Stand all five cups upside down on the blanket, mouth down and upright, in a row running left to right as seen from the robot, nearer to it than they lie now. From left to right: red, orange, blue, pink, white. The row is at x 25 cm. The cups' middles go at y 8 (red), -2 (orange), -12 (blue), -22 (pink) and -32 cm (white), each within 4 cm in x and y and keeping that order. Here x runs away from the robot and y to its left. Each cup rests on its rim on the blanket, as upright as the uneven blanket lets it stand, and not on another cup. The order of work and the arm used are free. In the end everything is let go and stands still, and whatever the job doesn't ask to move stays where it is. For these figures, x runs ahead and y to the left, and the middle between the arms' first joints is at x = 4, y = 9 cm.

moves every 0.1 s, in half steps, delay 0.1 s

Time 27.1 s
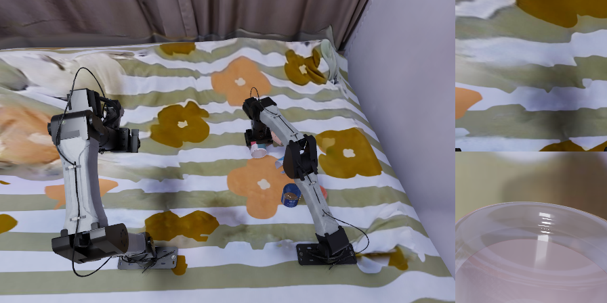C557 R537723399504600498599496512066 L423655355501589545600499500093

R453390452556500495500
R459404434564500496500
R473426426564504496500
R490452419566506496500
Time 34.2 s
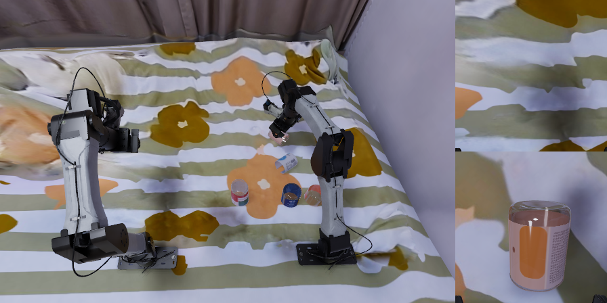C557 R562705410497598520568487572087 L423655355501589545600499500093

R502474516509500507500
R502474516509500507500
R502472516509500507500
R502474516509502507500
R502472516509502507500
R502474516509502507500
R502472516509502507500
R502474516509502507500
R502472516509502507500
R502474516509502507500
R502472516509502507500
R502472516509502507500
R502472516509502507500
R502474516509502507500
R502472516509502507500
R501476514507502507500
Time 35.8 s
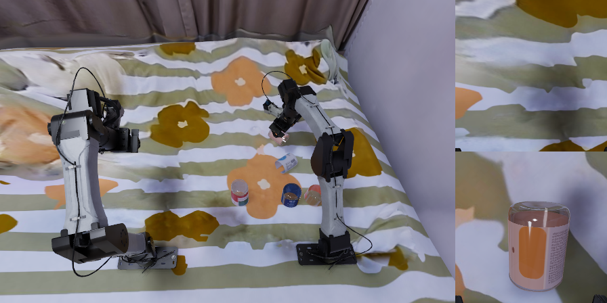C557 R562705410497598520568487572087 L423655355501589545600499500093

R501476514507500507500
R501478512507500507500
R503482510505502506500
R501482510505502506500
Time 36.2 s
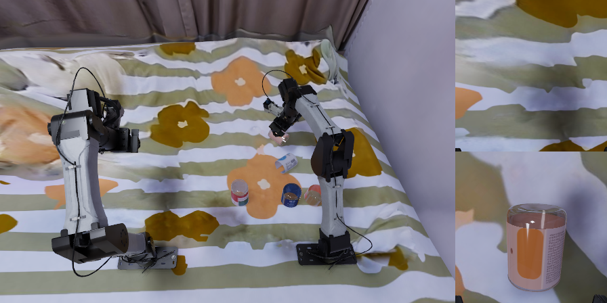C557 R562704411496598521568487572087 L423655355501589545600499500093

R501482510505502506500
R503484508505502506500
R503486508505500506500
R503486508505500506500
